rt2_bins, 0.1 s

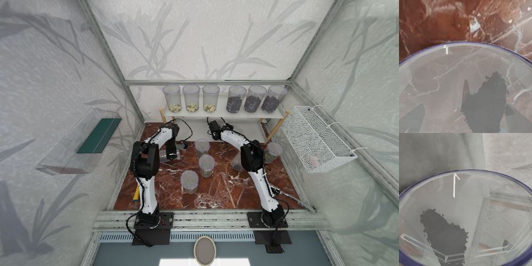R 556 -179 90, 59 -69 -43, 28 -32 90, 93. L 383 264 50, -4 17 -98, -97 -26 -1, 93. Camera -53 61 802, 64 0 -77, -1 -100 0

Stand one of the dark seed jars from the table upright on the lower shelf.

0 128 128 128 128 128 128 0 128 128 128 128 128 128 0
